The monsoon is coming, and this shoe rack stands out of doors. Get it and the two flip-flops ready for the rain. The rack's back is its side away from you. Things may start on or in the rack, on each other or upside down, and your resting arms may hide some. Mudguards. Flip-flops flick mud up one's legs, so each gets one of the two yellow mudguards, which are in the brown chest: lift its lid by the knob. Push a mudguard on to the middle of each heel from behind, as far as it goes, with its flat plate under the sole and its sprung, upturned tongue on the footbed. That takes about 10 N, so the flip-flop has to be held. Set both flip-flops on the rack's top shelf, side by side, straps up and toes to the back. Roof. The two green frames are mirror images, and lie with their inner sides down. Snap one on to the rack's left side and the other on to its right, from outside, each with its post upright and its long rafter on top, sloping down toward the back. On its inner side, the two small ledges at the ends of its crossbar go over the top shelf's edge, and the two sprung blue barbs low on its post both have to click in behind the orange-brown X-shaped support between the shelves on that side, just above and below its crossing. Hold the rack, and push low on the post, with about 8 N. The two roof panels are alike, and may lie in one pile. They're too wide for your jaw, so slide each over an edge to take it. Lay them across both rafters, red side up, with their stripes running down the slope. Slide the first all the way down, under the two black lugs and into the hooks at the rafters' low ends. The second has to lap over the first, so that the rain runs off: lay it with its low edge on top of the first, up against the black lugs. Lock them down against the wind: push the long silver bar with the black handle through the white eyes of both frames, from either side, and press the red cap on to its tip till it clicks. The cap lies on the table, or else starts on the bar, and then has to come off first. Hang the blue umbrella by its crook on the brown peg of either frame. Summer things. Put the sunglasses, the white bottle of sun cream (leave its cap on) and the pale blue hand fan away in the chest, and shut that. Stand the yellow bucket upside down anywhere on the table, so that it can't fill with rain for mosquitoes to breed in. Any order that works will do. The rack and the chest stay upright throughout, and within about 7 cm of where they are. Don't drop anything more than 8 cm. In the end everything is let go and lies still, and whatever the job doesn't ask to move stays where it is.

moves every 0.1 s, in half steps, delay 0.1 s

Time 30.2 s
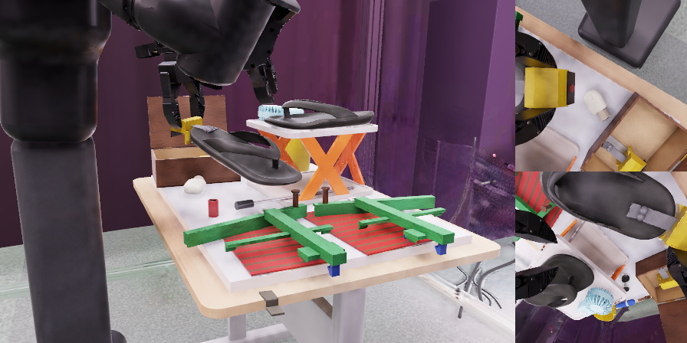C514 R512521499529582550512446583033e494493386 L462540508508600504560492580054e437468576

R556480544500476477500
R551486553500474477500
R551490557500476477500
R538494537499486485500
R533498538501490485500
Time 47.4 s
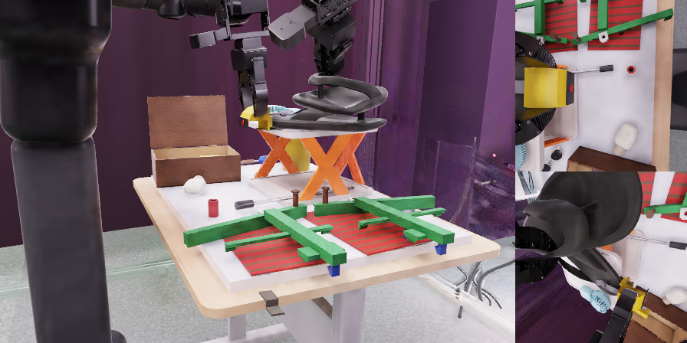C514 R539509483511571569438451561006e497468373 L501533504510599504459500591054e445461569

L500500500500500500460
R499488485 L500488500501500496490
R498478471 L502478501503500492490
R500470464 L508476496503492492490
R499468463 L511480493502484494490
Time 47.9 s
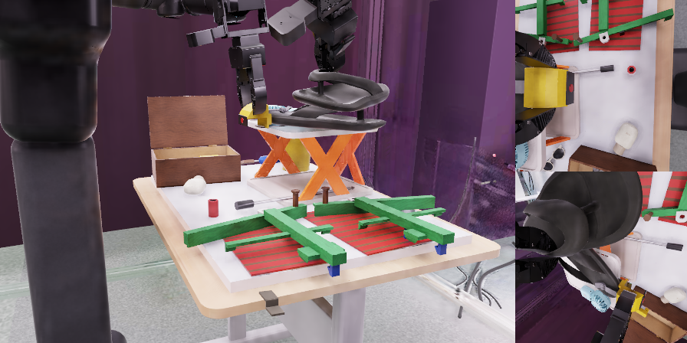C514 R538506478511571569438451561006e496466370 L501531504513599506457500590054e445460569

R499468463 L511488487501482496490
R500470466 L509494486501480498490
R501482481 L509498486501480498490
R499492496 L510498484500480500490
L510498484500478500490e516486480
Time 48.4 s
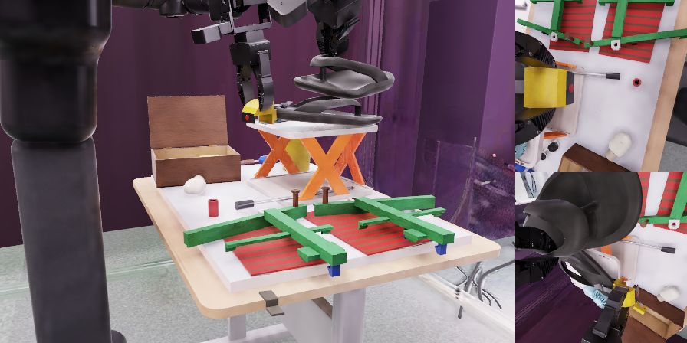C514 R538500472511571569438451561006e493463366 L503530501512599509441500581054e447460566

L511498487501478498490e516482480
L512496490501480498490
L509498486500480500490
L511498487501478498490
L511498487501478498490
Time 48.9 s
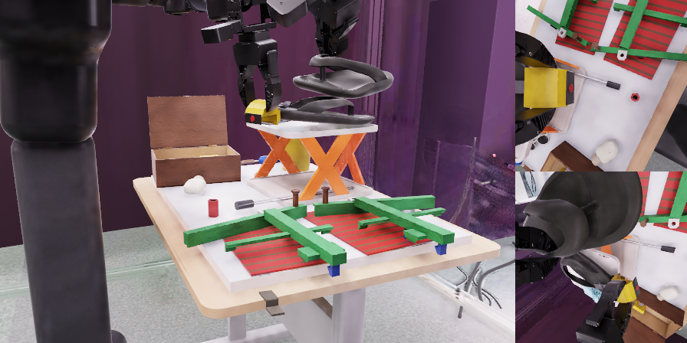C514 R538500472511571569438451561006e493463366 L505530497510599512426500567054e451459561

L510504489498482499490e513490481
L507508492497488501490e509490486
L507506498499492502490
L504508499
L504510501497498501490
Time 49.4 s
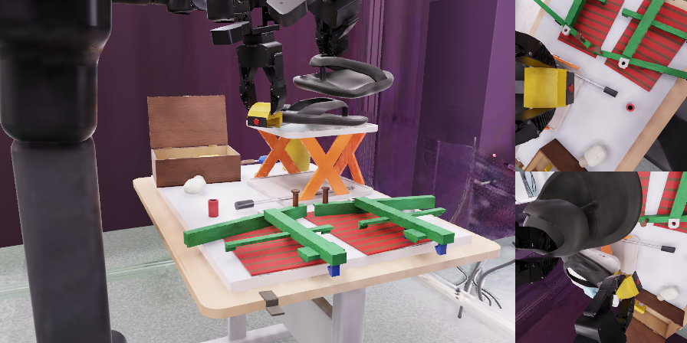C514 R538500472511571569438451561006e493463366 L507531495508599511419500559054e453459558

L502512501
L504510501497500501490
L504506501
hold
hold
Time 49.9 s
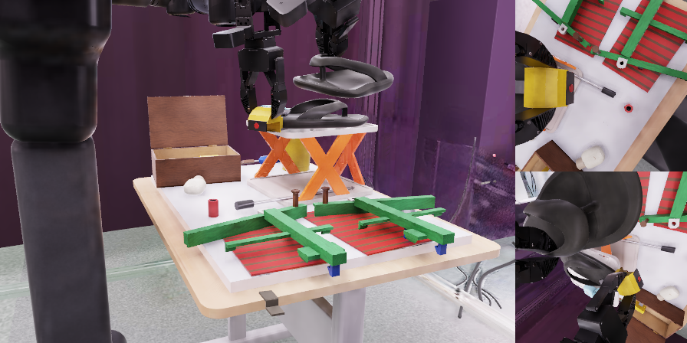C514 R538500472511571569438451561006e493463366 L507533495507599510419500559054e453460559

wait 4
L496500505500508500490
L491500507500516500490
L488500509500520500490
L488500510500522500490
L487500512500524500490
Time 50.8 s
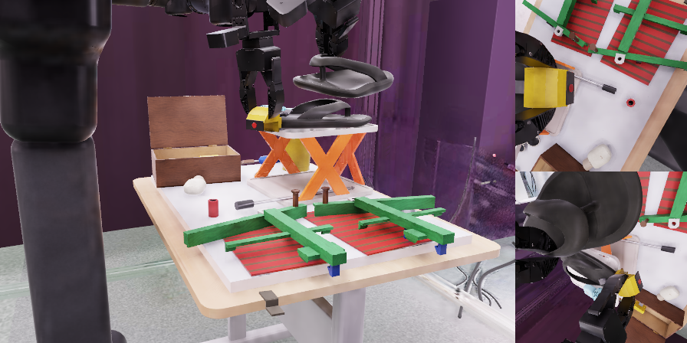C514 R538500472511571569438451561006e493463366 L505533497508599508428501569054e451459562

L487500512502524501490
L489500513502524501490
L491500514500524500490
L495500509500514500490
L497500509502510501490
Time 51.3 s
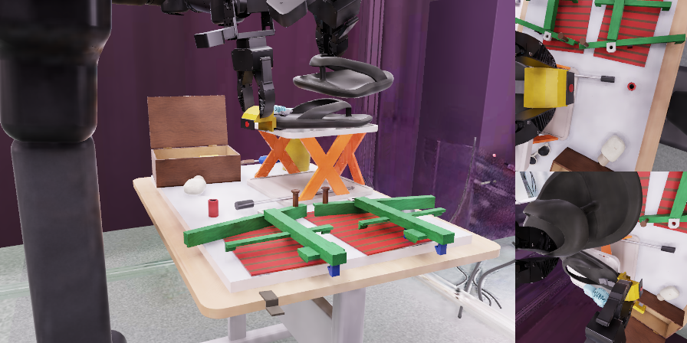C514 R538500472511571569438451561006e493463366 L503533499509599506443501582054e448458566

L494500511502516501490
L497500509501514498490
L497500509501514498490
L494500511500518500490
L495500509500512500490
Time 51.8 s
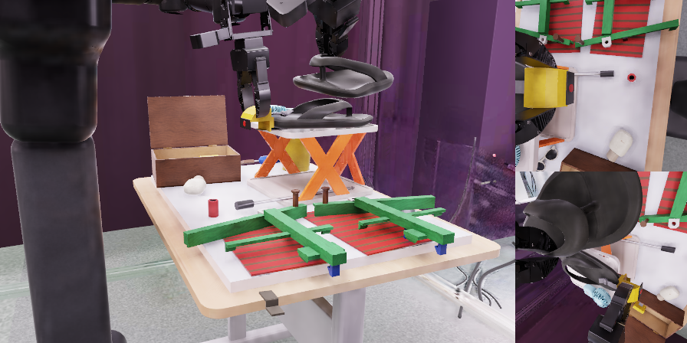C514 R538500472511571569438451561006e493463366 L501533501510599504455501590054e446457567

L499500504502504501514
L499500502502500501513
L500500500502500501511
L498500499500500500505
hold
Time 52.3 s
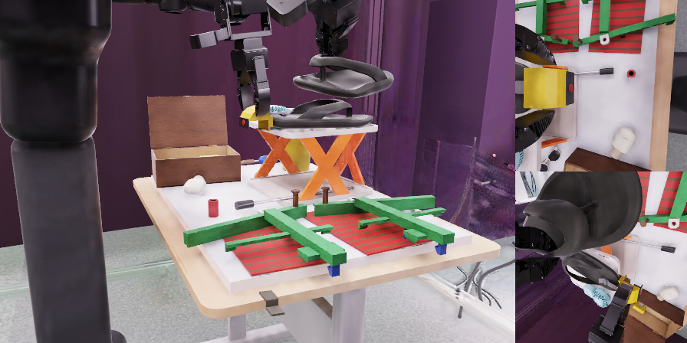C514 R538500472511571569438451561006e493463366 L502533502510599505456500590065e446457568

hold
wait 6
L498474499
L498450499
L504432506
L505428510501498496500
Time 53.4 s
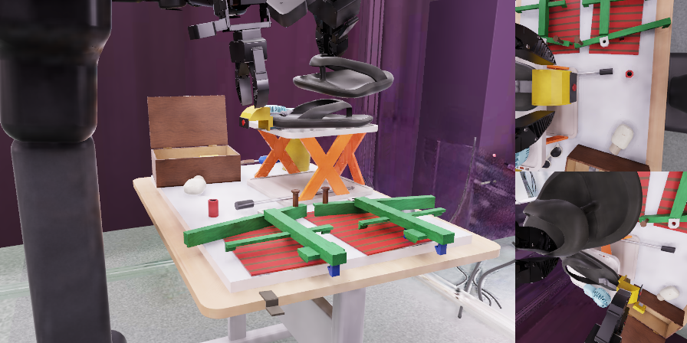C514 R538500472511571569438451561006e493463366 L501526502510599505456500590065e445454569

L519456537505494493500
L528486557505492491500
L529502562505490493500
L527506559505490493500
L530510564505490493500
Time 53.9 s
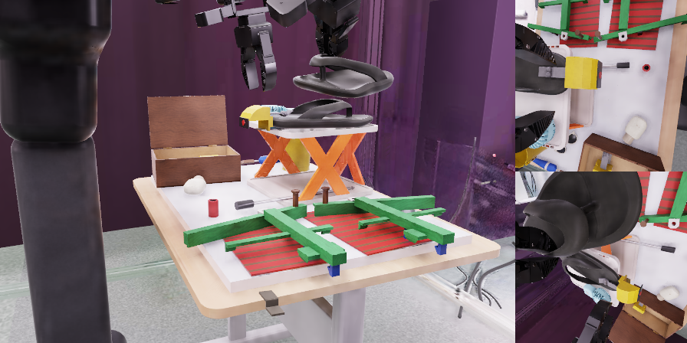C514 R538500472511571569438451561006e493463366 L506520514516598509450500587065e441451573

L529510566505490493500
L530510564505490491494
L530512564505490491494
L528512563505490493495
L526512563506490496500
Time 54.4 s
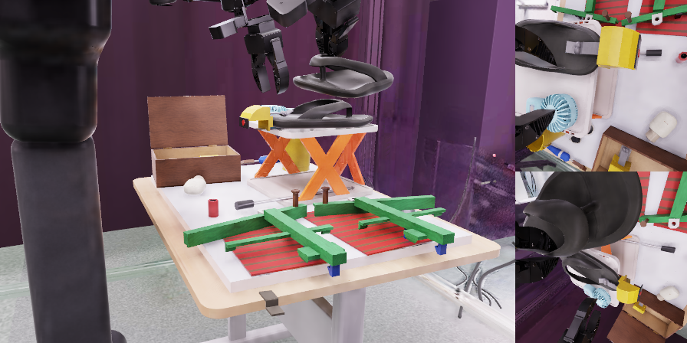C514 R538500472511571569438451561006e493463366 L514523531522596515443500582060e437452576

L524512558506492496500
L521510548504492495500e491516507
L515508540502494494500e493516508
L509506522
L508504518501496498500
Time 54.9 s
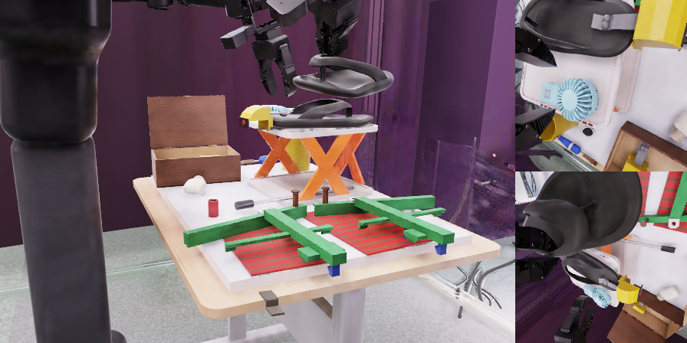C514 R538500472511571569438451561006e493463366 L519525542525595520439500579060e435454578

L510504519
L508504520503498499500
L506504517
L505504515501498498500
L505504515
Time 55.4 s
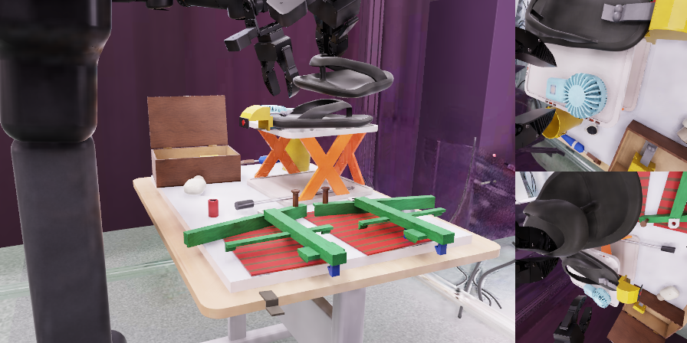C514 R538500472511571569438451561006e493463366 L521525546526594521437500578060e435454578

L504504512501496498500
L506504513
L503504510
L502502507
hold
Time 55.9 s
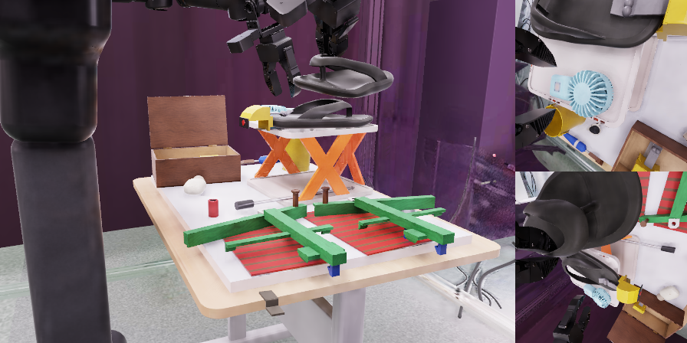C514 R538500472511571569438451561006e493463366 L522526548527594522436500577060e434454578

hold
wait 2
L503518503
L508532507
L508538507
L507532505
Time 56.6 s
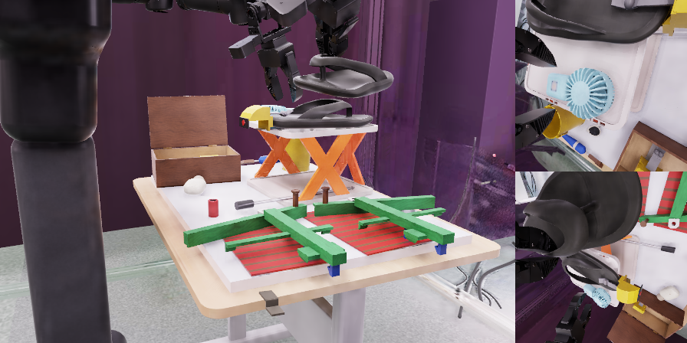C514 R538500472511571569438451561006e493463366 L524531550527594522436501577060e435456578

L505526504
L503514503
L502512501
L504512499
L502514501
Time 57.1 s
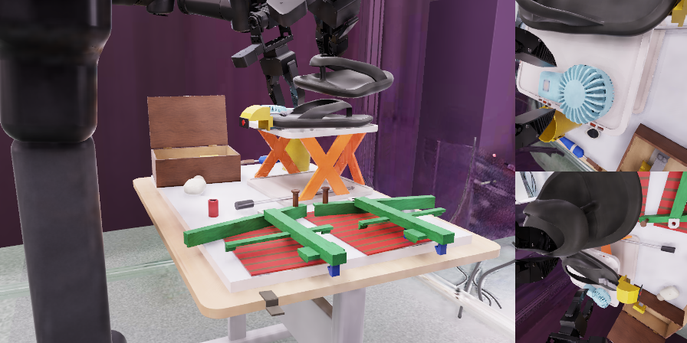C514 R538500472511571569438451561006e493463366 L525535550527594522436500577060e436458577

L503512503
L504514501
L504514501
L500508500
L501502498502500501494
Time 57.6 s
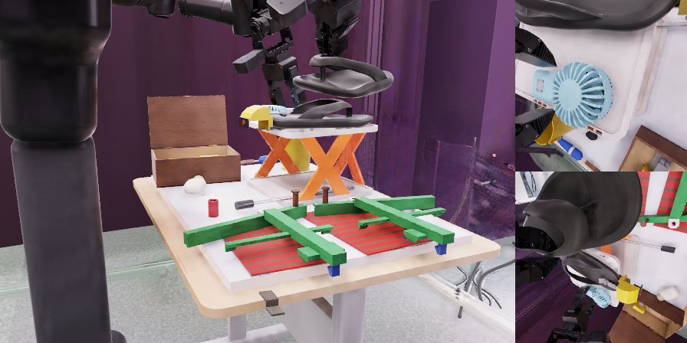C514 R538500472511571569438451561006e493463366 L525538551526594522436500577060e437459577

L501500498502500501494
L501500498500500500488
L500500500500500500488
L500500500500500500488
L500500500500500500488
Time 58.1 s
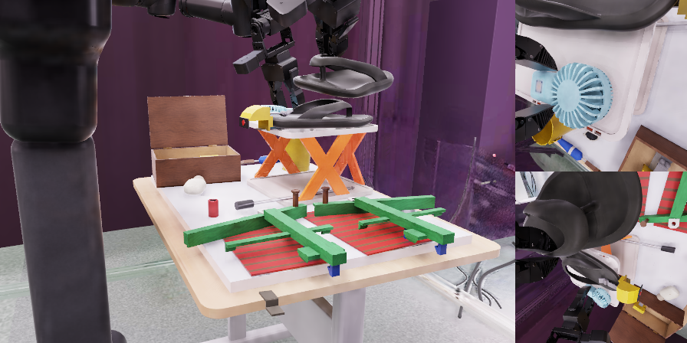C514 R538500472511571569438451561006e493463366 L525538551526594522436500577046e437459576

L500500500500500500488
L500500500500500500494
L500500500500500500494
L500500500500500500494
L500500500500500500504
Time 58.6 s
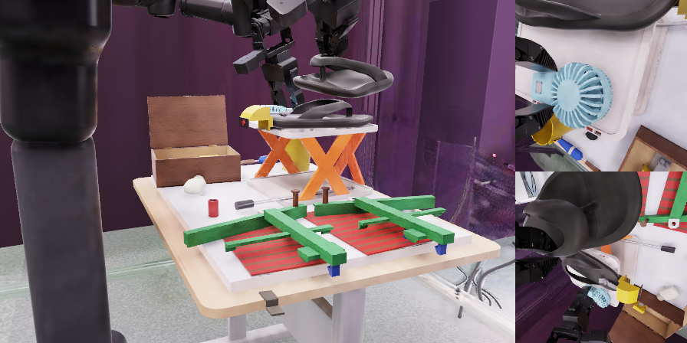C514 R538500472511571569438451561006e493463366 L525538551526594522436500577045e436458577

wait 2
L497470501
L492442504500498500500
L472450511499488497500
L446478519497480497500
L433496520498480499500
L434502518498482499500
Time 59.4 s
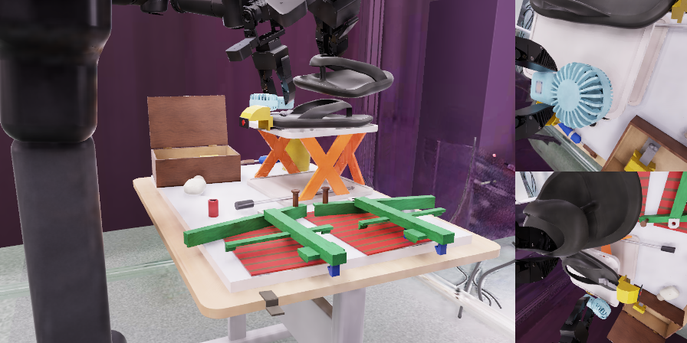C514 R538500472511571569438451561006e493463366 L515530555524594525427501568045e428457582

L434508518496482499500
L432514522496480499500
L453510513498486499500e460520517
L451512512497486501500e461520513
L443512515496482499500
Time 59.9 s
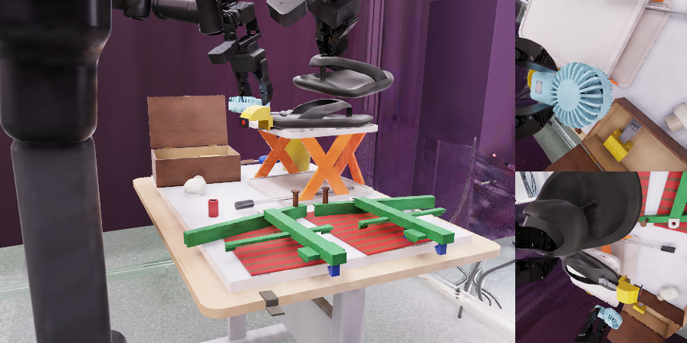C514 R538500472511571569438451561006e493463366 L501533560521594526417503555045e415460589

L432514522498478499500
L451510512497486501500
L452514508497486501500
L441516515498480499500
L429522514499478502500
